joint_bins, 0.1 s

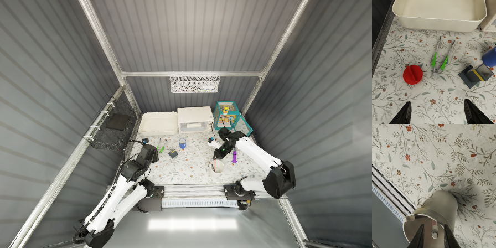R joints 23 78 62 -71 -22 -15, 185 -155 147, -11 36 -93, 61 -71 -35, 25. L joints -29 37 47 -61 -26 -29, 194 282 208, 69 11 -71, 16 -99 1, 60. Camera -115 49 882, 63 0 -77, -1 -100 -1

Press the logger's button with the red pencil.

128 128 128 128 128 128 67 128 128 128 128 128 128 166
